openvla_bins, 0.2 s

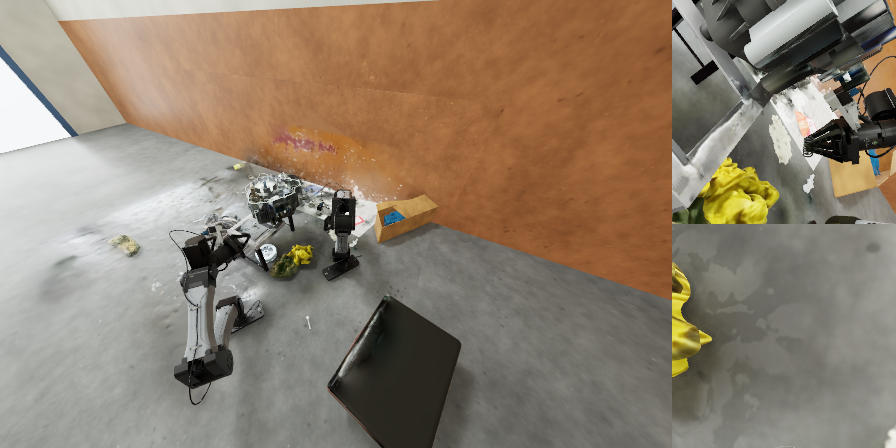R -54 25 1109, -54 65 54, 40 -36 84, 23. L -374 69 804, 38 -41 83, 62 -55 -56, 64. Camera 903, 0 -72 -69

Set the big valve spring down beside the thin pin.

114 128 111 126 122 141 0 141 126 126 139 140 140 181
